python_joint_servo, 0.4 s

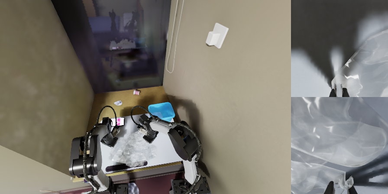R joints 35 115 75 -51 -3 -13, 284 -24 16, -5 2 -100, 73 -68 -5, 18. L joints 5 100 54 -45 1 30, 271 249 14, -3 -2 -100, -42 -90 3, 9. Camera -56 29 877, 66 -4 -75, -6 -100 0
right.servo_j([0.608, 2.013, 1.306, -0.892, -0.051, -0.224])
right.gripper.move(0.018)
left.servo_j([0.083, 1.750, 0.936, -0.787, 0.017, 0.518])
left.gripper.move(0.009)

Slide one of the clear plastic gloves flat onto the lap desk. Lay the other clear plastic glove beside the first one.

right.servo_j([0.613, 1.988, 1.319, -0.906, -0.003, -0.318])
right.gripper.move(0.000)
left.servo_j([0.160, 1.644, 0.861, -0.802, 0.000, 0.424])
left.gripper.move(0.000)
